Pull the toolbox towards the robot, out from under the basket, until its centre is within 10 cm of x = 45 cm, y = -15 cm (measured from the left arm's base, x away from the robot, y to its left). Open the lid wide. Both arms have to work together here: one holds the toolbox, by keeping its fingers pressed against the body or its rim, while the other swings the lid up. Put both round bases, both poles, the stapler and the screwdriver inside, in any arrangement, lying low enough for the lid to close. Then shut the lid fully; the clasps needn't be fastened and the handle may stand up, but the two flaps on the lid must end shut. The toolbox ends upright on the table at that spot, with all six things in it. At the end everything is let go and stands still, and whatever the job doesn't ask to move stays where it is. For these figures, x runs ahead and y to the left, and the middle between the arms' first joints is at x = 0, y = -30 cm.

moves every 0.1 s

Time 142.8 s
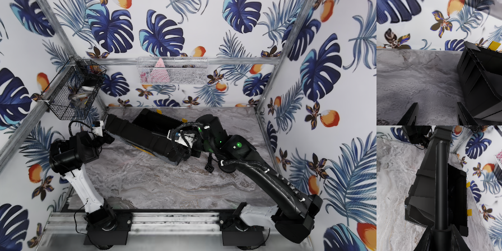C551 R490638343434557548526458587024 L383704405544518588588474461050

R482506574496508495490
R474515570492506497490
R467527561489503499490
R463534556487502502490
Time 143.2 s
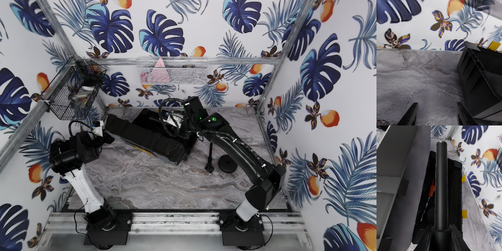C551 R483644364441565548531463588024 L383704405544518588588474461050

R462539552486502505490
R461539552486503508490
R462540553487504511490
R462540554489504514490
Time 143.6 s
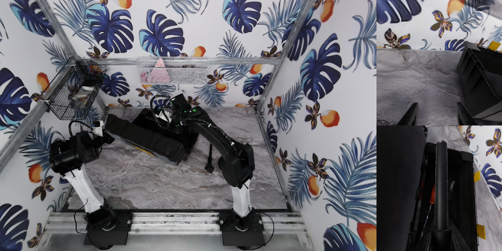C551 R470665382443573537535481592024 L383704405544518588588474461050

R464543553490504515490
R465545553492504515490
R464547550494504514490
R464550547496503513490
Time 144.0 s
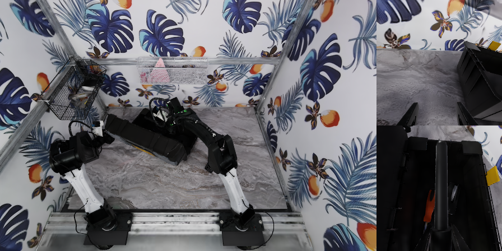C551 R460686397439572532542495591024 L383704405544518588588474461050

R467551537498502511490
R470553529500500509490
R478543519501500507490
R483532515503499507490
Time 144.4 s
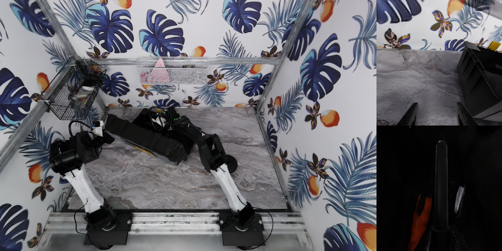C551 R454707404438572530545501589024 L383704405544518588588474461050

R489520510503499506490
R493518506502499505490
R495516503501499504490
R496514502500498503490
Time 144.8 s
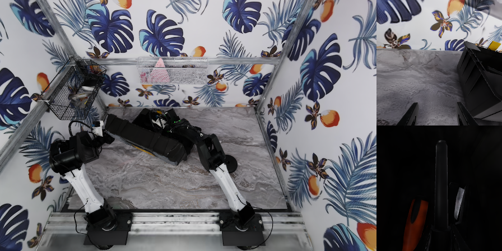C551 R453711405436570532545500589024 L383704405544518588588474461050

R496510502500498503490
R496507502500498503490
R496506502
R497507501
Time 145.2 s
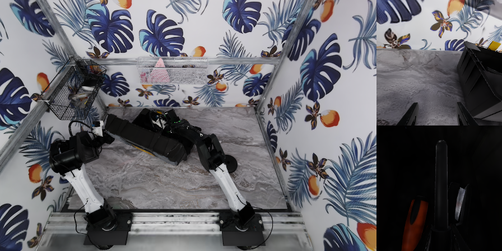C551 R453711405436570532545500589024 L383704405544518588588474461050

R497507501
R497507501
R498507501
R498507501
R498508501
R498507501
R498507501
R498507501499499502519
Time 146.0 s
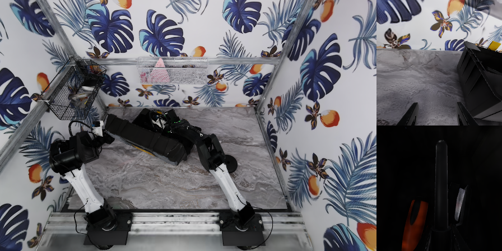C551 R453711405436570532545500589025 L383704405544518588588474461050

R498507501499499502519
R498507501499499501516
R498508500
R499509499
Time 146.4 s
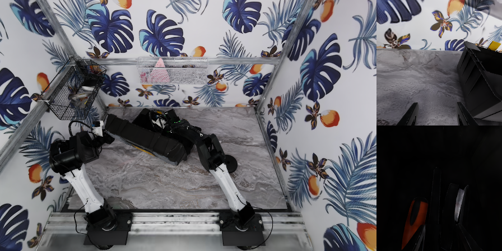C551 R453711406436569532545500589042 L383704405544518588588474461050

R500511497497498500500
R507496494497498499500
R514481491496499499500
R525463488495502498500
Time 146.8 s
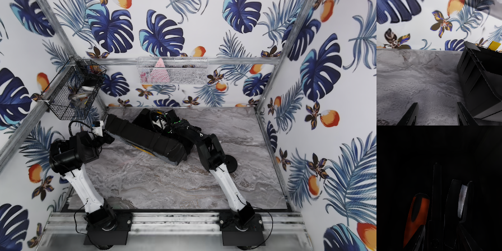C551 R454712403437572530545502589042 L383704405544518588588474461050

R532442486496506498500
R544428482495515497516
R555428478494523495516
R567450468490532493509
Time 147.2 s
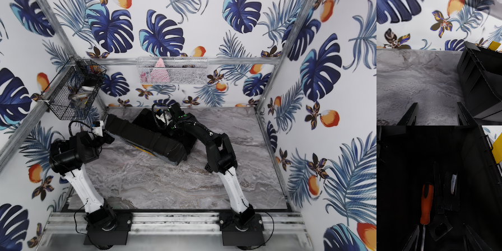C551 R463695398442575533554504584057 L383704405544518588588474461050

R574473461487538491500
R581489461486544493500
R583492465489548495500
R585492469493551498500
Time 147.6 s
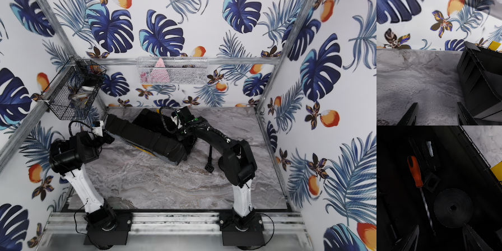C551 R488688382466584542584508553058 L383704405544518588588474461050

R587491472497553500500
R584496469501551500500
R579502464503548498500
R566509461506539498500
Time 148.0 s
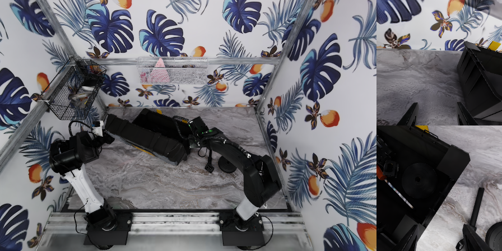C551 R510688370487586550599507513058 L383704405544518588588474461050

R556511462510532498500
R544528471509523496500
R534541482507517496500
R524542497504511496500
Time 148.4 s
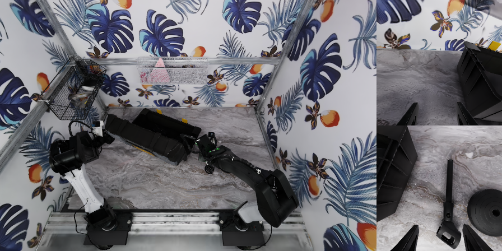C551 R526700356506585553599501487058 L383704405544518588588474461050

R517535504502507496500
R508516511504505498500
R505506511504504499500
R505500508503503499500
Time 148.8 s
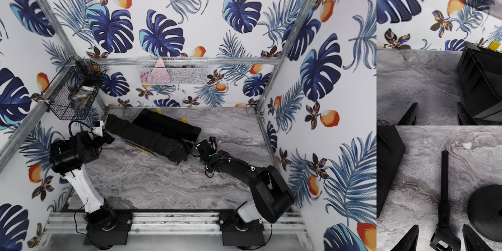C551 R528706356508584553599500485058 L383704405544518588588474461050

R506500506502502499500
R506501504501502498500
R506502503501502498500
R506502502501502498500
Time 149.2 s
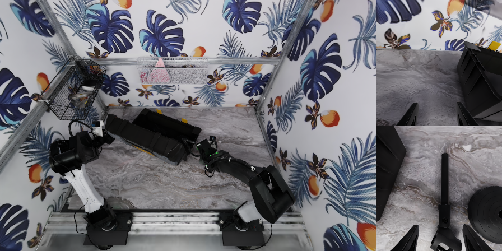C551 R528706357508584554599501484058 L383704405544518588588474461050

R506502502501502498500
R506502502501502497500
R506502502500502497500
R506502502500502497500
R506502501
R506502501
R506502501
R506510509502501498500
R505519517504501500500
